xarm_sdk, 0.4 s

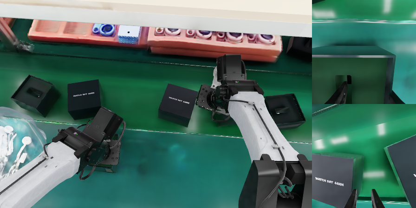R 453 -169 90, 37 18 -91, -15 -96 -25, 24. L 272 123 57, 24 0 -97, 0 -100 0, 52. Camera 85 -41 769, 45 4 -89, 9 -100 0
right.set_servo_cartesian([453.2, -168.6, 89.6, -164.5, -18.9, -14.3])
right.set_gripper_position(213)
left.set_servo_cartesian([272.1, 123.5, 57.2, -179.8, -13.8, -0.3])
left.set_gripper_position(470)

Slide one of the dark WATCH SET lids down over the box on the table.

right.set_servo_cartesian([453.1, -168.8, 89.5, -164.6, -19.0, -14.2])
right.set_gripper_position(208)
left.set_servo_cartesian([292.8, 110.3, 120.7, -182.0, -14.3, -2.3])
left.set_gripper_position(471)
